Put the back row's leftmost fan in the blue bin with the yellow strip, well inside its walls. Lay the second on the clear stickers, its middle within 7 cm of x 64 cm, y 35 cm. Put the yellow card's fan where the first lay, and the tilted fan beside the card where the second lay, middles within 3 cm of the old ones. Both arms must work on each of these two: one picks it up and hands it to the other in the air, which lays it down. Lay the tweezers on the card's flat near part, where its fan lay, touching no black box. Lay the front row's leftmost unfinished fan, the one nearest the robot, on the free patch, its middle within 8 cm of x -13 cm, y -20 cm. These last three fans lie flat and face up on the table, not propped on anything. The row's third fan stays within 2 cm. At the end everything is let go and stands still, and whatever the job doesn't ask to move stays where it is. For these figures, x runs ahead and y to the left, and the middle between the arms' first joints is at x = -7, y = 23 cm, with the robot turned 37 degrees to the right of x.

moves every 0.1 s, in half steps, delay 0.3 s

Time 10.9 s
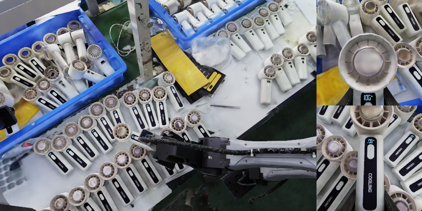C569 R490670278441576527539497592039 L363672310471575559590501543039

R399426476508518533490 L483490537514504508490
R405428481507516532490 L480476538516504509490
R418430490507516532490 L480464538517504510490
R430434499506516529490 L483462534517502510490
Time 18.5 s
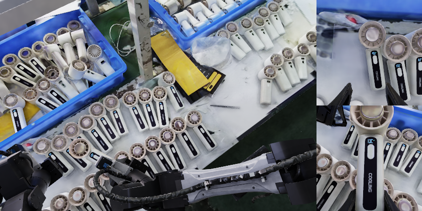C569 R463661262433564538548499588039 L410668261467587537576501565053

L513516485494490498500
L511518481494492498500
L508512486496494499500
L504506491496496499500
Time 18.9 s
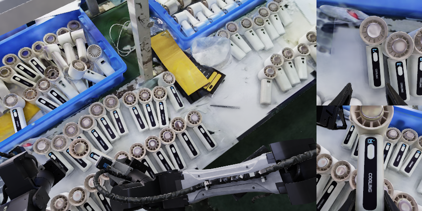C569 R463661262433564538548499588039 L411669261466587535573501568053

L504502495
L504502495
L504502495
L502502497
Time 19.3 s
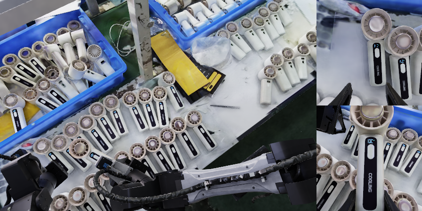C569 R463661262433564538548499588039 L412671259466588533572501570053

L501502496
L501502496
hold
hold
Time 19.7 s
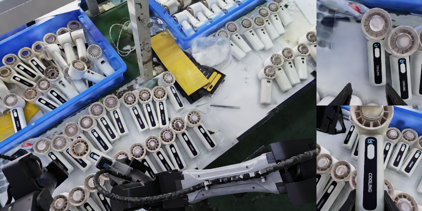C569 R463661262433564538548499588039 L412671259466588532571502570053

hold
hold
hold
L498520520502496501500
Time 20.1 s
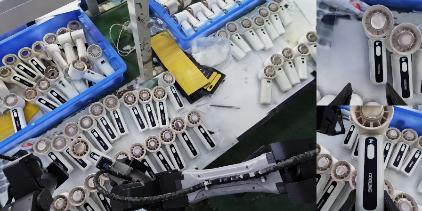C569 R463661262433564538548499588039 L412671258466589531571502570053

L496538536503494502500
L495540538503494502500
L490546535504494501500
L485538528506494502500
L484538526505494504500
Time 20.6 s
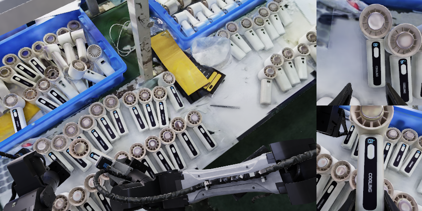C569 R463661262433564538548499588039 L413675261466589530570503571053

L488540521
L489536515
L492534511
L493532507
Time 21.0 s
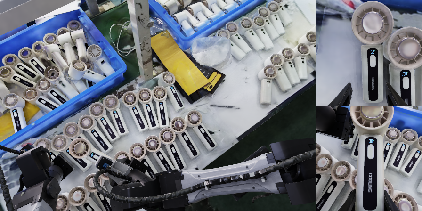C569 R463661262433564538548499588039 L411679264465588531569502573053

L495534504
L494536501
L496538499
L496536495
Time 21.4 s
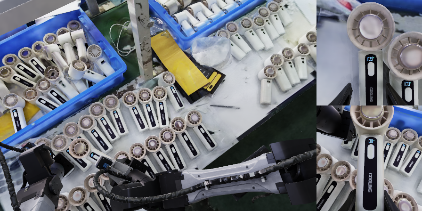C569 R463661262433564538548499588039 L410682267464587532568501573053

L499532492
L500528490
L500526490
L501526488
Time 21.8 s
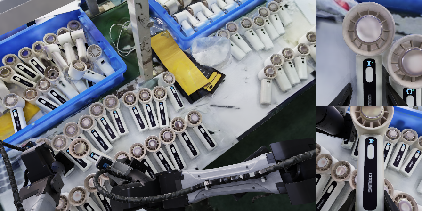C569 R463661262433564538548499588039 L410684268463587533568501573053

L500522490
L499514494
L498504499
hold
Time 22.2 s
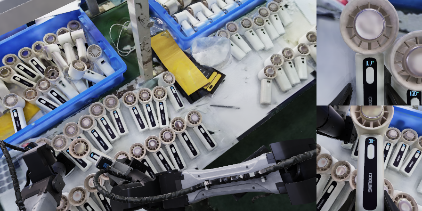C569 R463661262433564538548499588039 L410686267464588532568502573053

hold
hold
L500500500501500498471
L500500500501500498471
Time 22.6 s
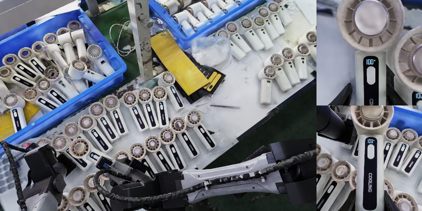C569 R463661262433564538548499588039 L410687267464588531568502573053

L500500500500500500485
L501500498500500500486
L501500498500500500486
L501500498498500499486
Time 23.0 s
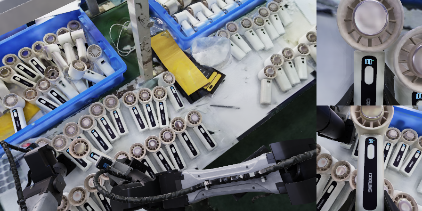C569 R463661262433564538548499588039 L410687267464588532568502573039

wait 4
L497470490
L493442483
L467424467502490501490
L442410458505482504490
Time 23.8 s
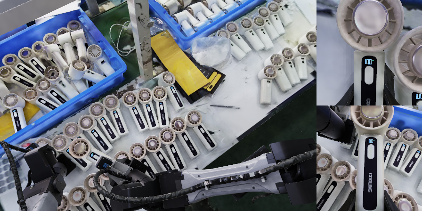C569 R463661262433564538548499588039 L410687267464588532568502573039

L418420466511474508490
L410434475512470511490
L423452484512474511490
L423460484511470513490
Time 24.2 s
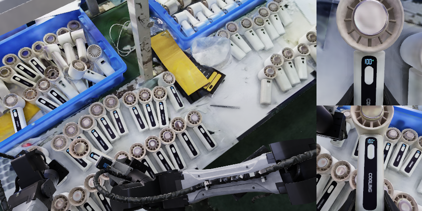C569 R463661262433564538548499588039 L405682259465590524562503578039

L414466483511466515490
L417470485511468515490
L410474482508466516490
L405474481510464517490
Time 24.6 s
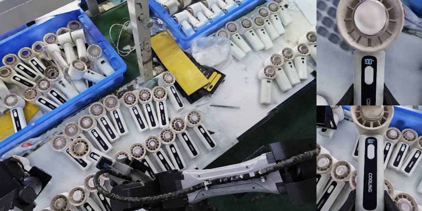C569 R463661262433564538548499588039 L394679252460590520549503587039

L408470488510466517490
L403476487510466517490
L405482491508468516490
L410486492508470516490
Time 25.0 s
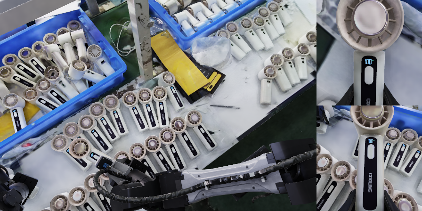C569 R463661262433564538548499588039 L383680246456589512534504594039

L422494503508476513490
L436496513508484513490
L445496522508490513490
L452490522508494513490
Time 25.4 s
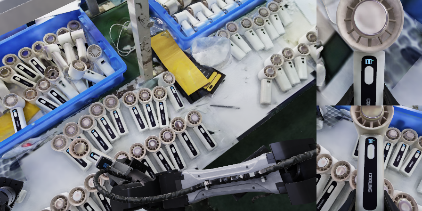C569 R463661262433564538548499588039 L374682242455589506522504598039

L455486522508494513490
L456484523508494513490
L459488522507496510490
L463492520507496510490
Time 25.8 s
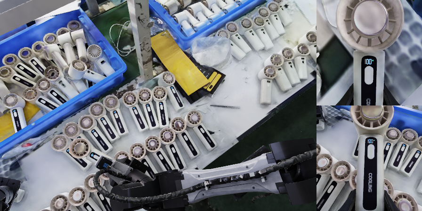C569 R463661262433564538548499588039 L369686243456590504518504598039

L466496517506496509490
L470498515505496506490
L472496515505496506490
L477496511505498506490
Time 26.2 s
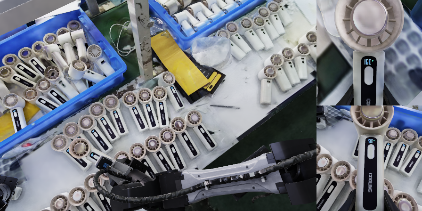C569 R463661262433564538548499588039 L366687244455589505517503598039

L481496509505498506490
L483496510504498505490
L483496510504498505490
L481496509505498506490
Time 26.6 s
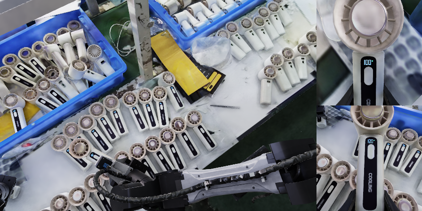C569 R463661262433564538548499588039 L365687245454589505517503599039

L484496508504498505490
L487496508504498505490
L487498508504498505490
L491498506
L492498504
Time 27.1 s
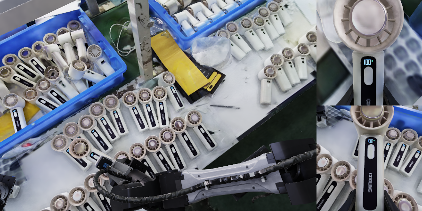C569 R463661262433564538548499588039 L364687245454588505516503599039

L495498504
L496498502
L496498502
hold
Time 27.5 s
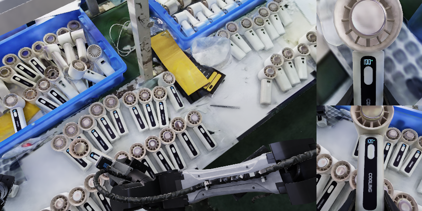C569 R463661262433564538548499588039 L364687246453588506516502599039

hold
hold
hold
L500498500499500502523
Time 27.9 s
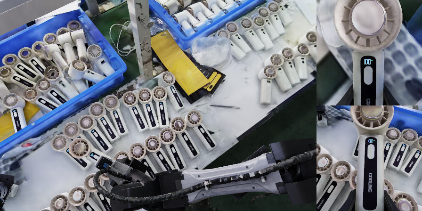C569 R463661262433564538548499588039 L363687246452588506516501599039

L500498500499500502522
L502500497498500499517
L509502494
L511502495
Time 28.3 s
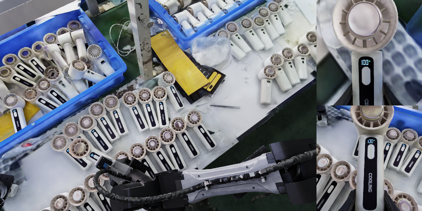C569 R463661262433564538548499588039 L362686247451587507516501599052

L511502495
L508502496
L507500497
L514470498
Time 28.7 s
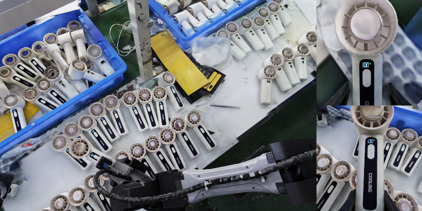C569 R463661262433564538548499588039 L362686246451587506515501599060

L521440498
L536404498
L546372504505504504500
L569370513504510505500
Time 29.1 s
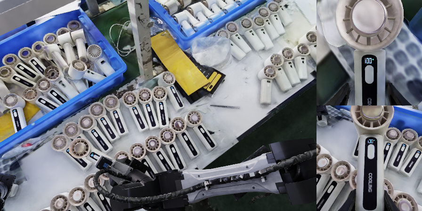C569 R463661262433564538548499588039 L363687245453588505515503599060

L586386515502512501500
L595420512497514498500
L593440508496514495500
L581452504498510496500
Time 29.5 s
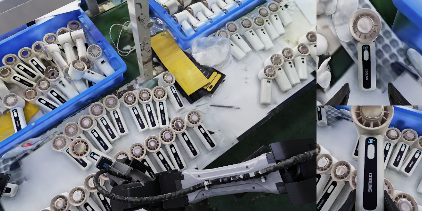C569 R463661262433564538548499588039 L370671247452587508518501598060

L579452503500510497500
L581452504498510499500
L576454503498510499500
L579454503498512499500
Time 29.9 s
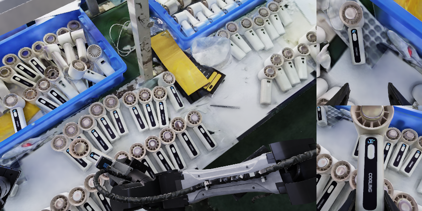C569 R463661262433564538548499588039 L383661250455588511526502597060

L578452502498512499500
L572450503500510500500
L574444506500510500500
L574444506500510500500
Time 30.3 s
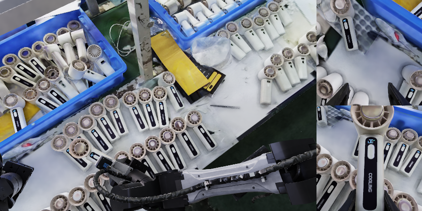C569 R463661262433564538548499588039 L397656253458590513534503594060

L571448504500510500500
L574450504501508498500
L577452506501508498500
L571454507500506500500
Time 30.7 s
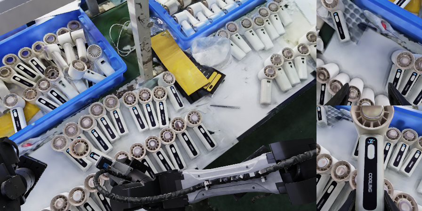C569 R463661262433564538548499588039 L409649257460590516541503591060

L573458511502506501500
L574464514500502500500
L568472515500502500500
L567484523
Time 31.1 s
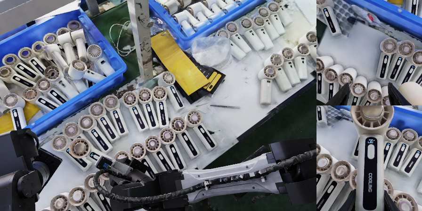C569 R463661262433564538548499588039 L420644260461590518547502588060

L560498523494496501500
L554504524494496501500
L540504516494496501500
L527500510496494502500
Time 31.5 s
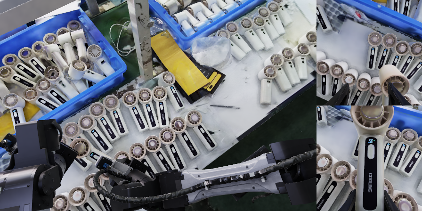C569 R463661262433564538548499588039 L433638266462590522550500587060

L523498509498494503500
L521500508
L521502505
L516502504
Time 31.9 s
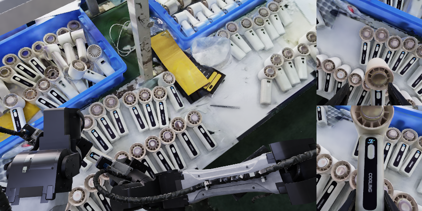C569 R463661262433564538548499588039 L439639270463590521549500587060

L514502505
L514502505
L514502505
L512502501
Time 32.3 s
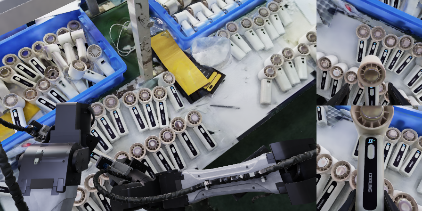C569 R463661262433564538548499588039 L442639272462590521548500588060

L507502497
L502502494
L499502494
L501502496
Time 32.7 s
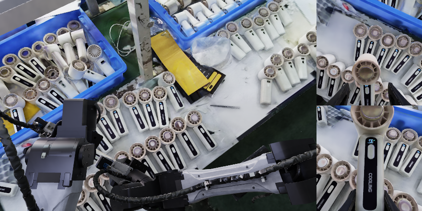C569 R463661262433564538548499588039 L444639274462590521548500588060

L501502496
L501502496
hold
hold
hold
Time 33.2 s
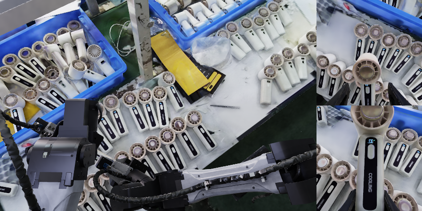C569 R463661262433564538548499588039 L444639273462590520548501588060

hold
hold
L493520503498502499517
L485538504498502499517
L485540504498502499509
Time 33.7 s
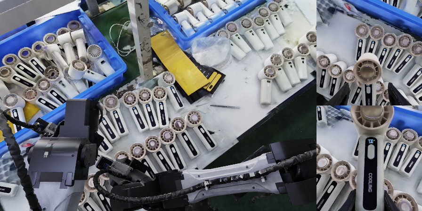C569 R463661262433564538548499588039 L444639273461590519548502588060

L483538507
L482528512
L483528510
L486526509
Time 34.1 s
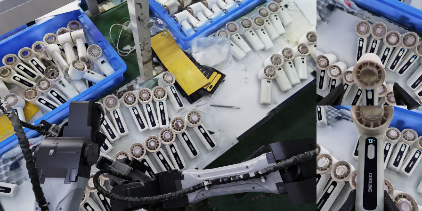C569 R463661262433564538548499588039 L443644273461590517548504588077

L489520509504504498500
L489518509502504497500
L490518507
L490520507
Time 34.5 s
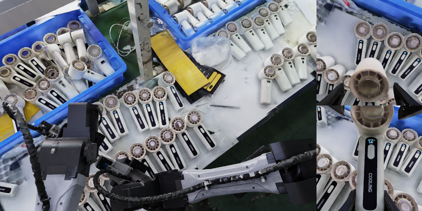C569 R463661262433564538548499588039 L441648274460590518547504588077

L492524504
L495522504
L498516503
L498512503
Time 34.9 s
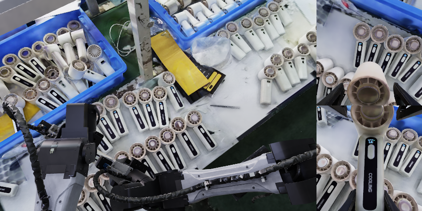C569 R463661262433564538548499588039 L440650275460590519547503588077

L499512502
L498512499
L498512499
L500510500
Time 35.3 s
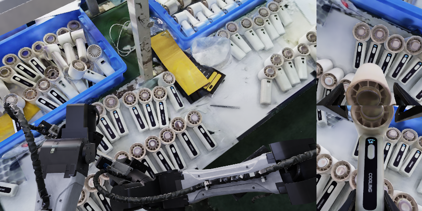C569 R463661262433564538548499588039 L440650275460590519548503588077

L502506501
L502504501
hold
hold
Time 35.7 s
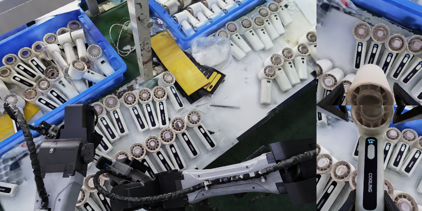C569 R463661262433564538548499588039 L439651275461590518549503587077

hold
hold
L500498500502500501468
L500498500502500501468
